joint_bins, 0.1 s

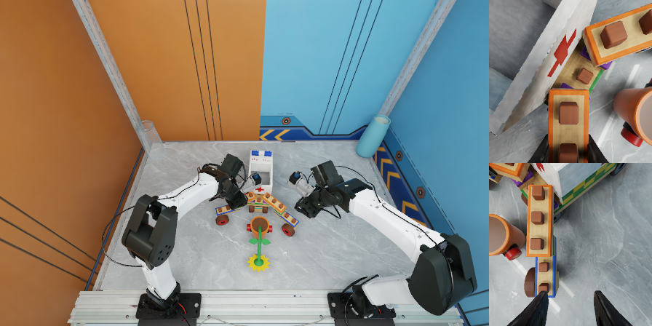R joints 24 80 60 -43 -10 -20, 293 -140 141, 35 35 -87, 73 -68 2, 45. L joints -30 101 74 -41 13 33, 336 72 98, 21 -38 -90, -90 -43 -3, 31. Camera -135 58 871, 65 1 -76, 0 -100 -1

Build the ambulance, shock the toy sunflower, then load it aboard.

128 128 128 128 128 128 124 126 127 127 129 124 120 0
